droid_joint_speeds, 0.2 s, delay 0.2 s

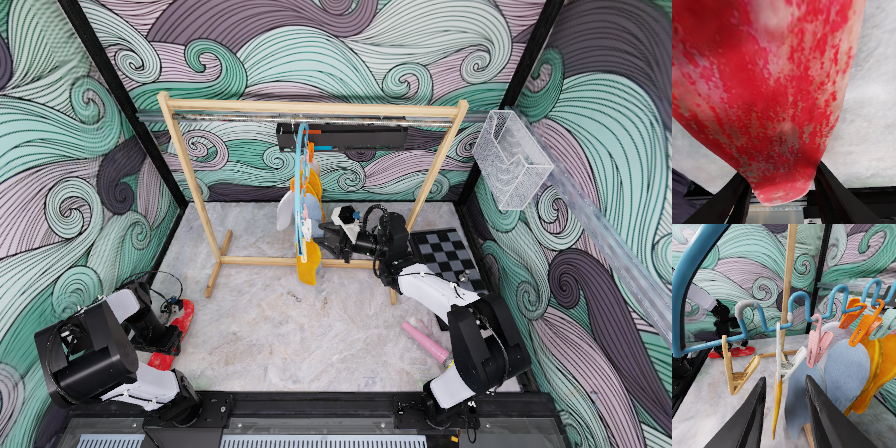R joints 22 89 53 35 -51 -4, 343 -19 298, 28 96 -1, 96 -28 6, 37. L joints 34 85 39 -50 -5 41, 145 420 18, -13 2 -99, -13 -99 -1, 57. Camera -126 -64 877, 65 1 -76, 1 -100 -1

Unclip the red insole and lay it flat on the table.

[0.10, 0.05, 0.01, 0.07, 0.19, 0.09, 0.59, 0.00, -0.31, 0.00, -0.02, 0.01, 0.00, 0.23]
